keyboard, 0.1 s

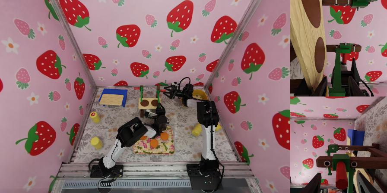R 161 718 657, -97 -1 25, 0 100 2, 62. L 107 749 528, -1 -2 100, 0 -100 -2, 37. Camera 893, 0 77 64, 100 0 0

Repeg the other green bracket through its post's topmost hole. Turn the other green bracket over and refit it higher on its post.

R> a2 w1 x1 L> w3 x1
